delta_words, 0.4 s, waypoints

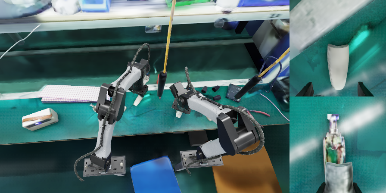R 210 841 381, 15 95 28, 91 -2 -41, 34. L -40 841 470, -1 100 -2, 86 0 -51, 58. Camera 895, 0 88 48, 100 0 0

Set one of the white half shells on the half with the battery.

R right 5 down 8 away 28 ccw 1 tipleft 1 close 4 L up 1 tipaway 0 open 1
